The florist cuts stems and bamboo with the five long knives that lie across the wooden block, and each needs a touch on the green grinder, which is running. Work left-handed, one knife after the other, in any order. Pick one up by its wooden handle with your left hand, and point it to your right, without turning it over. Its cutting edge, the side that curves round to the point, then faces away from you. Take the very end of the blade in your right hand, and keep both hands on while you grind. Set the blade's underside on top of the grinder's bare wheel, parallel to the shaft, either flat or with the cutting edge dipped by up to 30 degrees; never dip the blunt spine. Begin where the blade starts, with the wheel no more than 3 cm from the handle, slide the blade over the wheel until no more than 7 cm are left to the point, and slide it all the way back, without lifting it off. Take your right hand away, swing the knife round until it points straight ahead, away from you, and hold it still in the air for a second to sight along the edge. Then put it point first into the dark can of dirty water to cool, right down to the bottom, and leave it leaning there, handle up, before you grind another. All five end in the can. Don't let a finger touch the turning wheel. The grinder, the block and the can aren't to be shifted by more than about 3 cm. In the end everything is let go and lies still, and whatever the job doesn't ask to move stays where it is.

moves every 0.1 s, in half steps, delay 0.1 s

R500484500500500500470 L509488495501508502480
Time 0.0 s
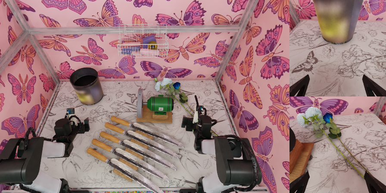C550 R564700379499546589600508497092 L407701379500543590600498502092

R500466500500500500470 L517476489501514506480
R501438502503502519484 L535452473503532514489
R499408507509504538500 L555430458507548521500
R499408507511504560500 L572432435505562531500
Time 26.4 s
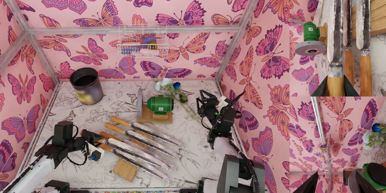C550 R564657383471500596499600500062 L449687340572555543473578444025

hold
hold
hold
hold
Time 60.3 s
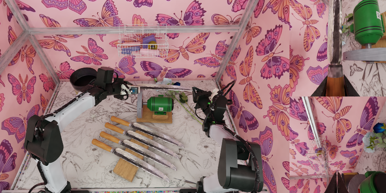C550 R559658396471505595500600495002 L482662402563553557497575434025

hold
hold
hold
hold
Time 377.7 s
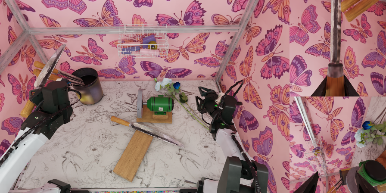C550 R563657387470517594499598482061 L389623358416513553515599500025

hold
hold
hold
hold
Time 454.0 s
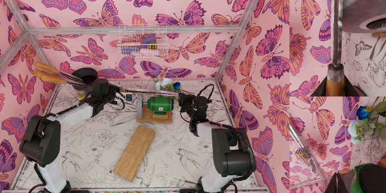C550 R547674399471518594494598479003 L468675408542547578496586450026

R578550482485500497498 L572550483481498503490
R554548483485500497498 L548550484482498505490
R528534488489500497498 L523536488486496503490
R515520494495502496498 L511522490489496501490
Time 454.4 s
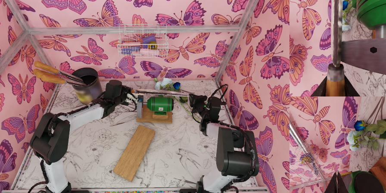C550 R559674398471519594495598479003 L481675407542546578497587450026

R505480497501502493498 L501486493492498497490
R500442500505502493498 L499450494497498495490
R496414502506502490498 L496428493496498493490
R495398503506502490498 L491412491498498492490
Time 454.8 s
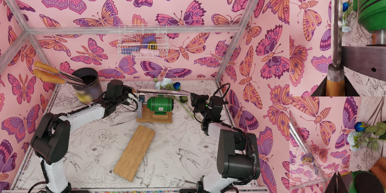C550 R560673398471519594495598478003 L482674407543546578497587450026

R495420503505502493498 L490424489497498495490
R493456499 L487454489492498497490
R493498499 L486490487487498500490
R493516499 L486508487485498501490
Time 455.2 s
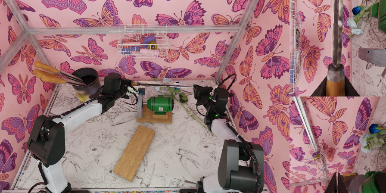C550 R561657398472515595499599484003 L483661409544540580501589455026

R494512501 L489506488487498500490
R494508501 L490502489488498499490
R495506503 L490498489490498498490
R495504503 L490498489491498500490
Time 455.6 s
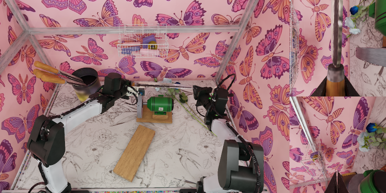C550 R561658398472517594499598482003 L482662408544542579500588453026

R495502503 L493496490493500499490
L494494492495500498490
R501496502 L496494493
R504496503 L499494494
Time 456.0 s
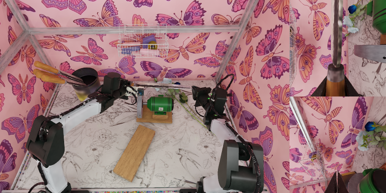C550 R559659398472519594498598480003 L481663408543545579500587451026

R505496502 L502496495
R505496502 L501496497
R505496502 L504496498
R505496502 L504496498
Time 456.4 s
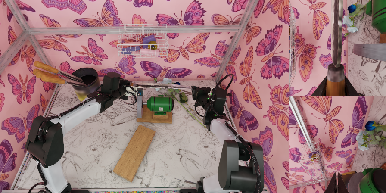C550 R559659398472519594498598480002 L481663407542545578500587450026

R505496502 L504496498
R505496502 L502496499
R504496503 L502496499
L502496499
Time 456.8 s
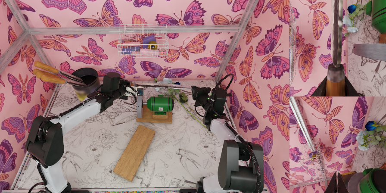C550 R559659398472518594499598480002 L480663407542545578500587450026

L504496498
L504498498
hold
hold
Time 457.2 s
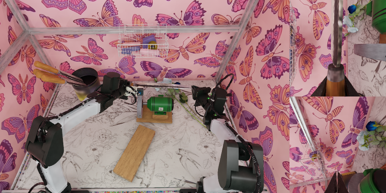C550 R559658398472518594499598481002 L481662407543545578500587450026

hold
hold
hold
hold
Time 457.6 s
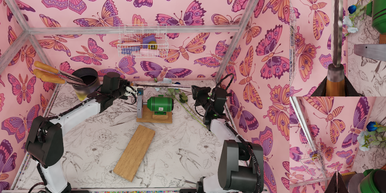C550 R559658398472517594500598482002 L481662407543545578500587450026

R500504500
R500504500
R500504500
R500504500
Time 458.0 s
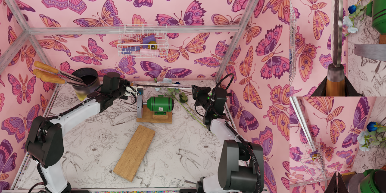C550 R559658398472517594500598482002 L481662407543545578501587450026

R500504500
R500504500
R500504500
R500504500
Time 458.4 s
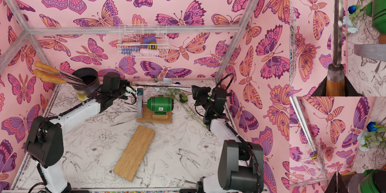C550 R559658398472517594500598482002 L481662407543545578501587450026

R500504500
hold
R500504500
hold
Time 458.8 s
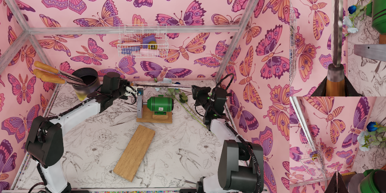C550 R559658398472517594500598482002 L481662407543545578501586450026

hold
hold
hold
hold
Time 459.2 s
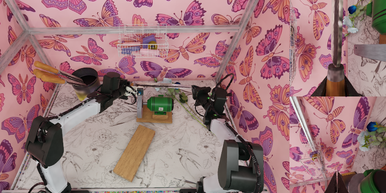C550 R559658398472517594500598482002 L481662407543545578501587450026

hold
hold
hold
hold
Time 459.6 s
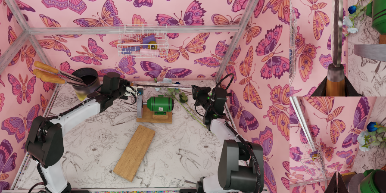C550 R559658398472517594500598482002 L481662407543545578501587450026

hold
hold
hold
hold
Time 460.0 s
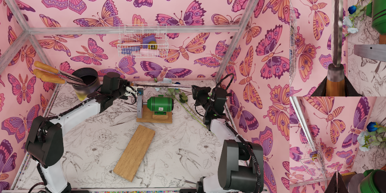C550 R559658398472517594500598482002 L481662407543545578501587450026

hold
hold
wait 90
R500500500502500499540
R500498500502500499540
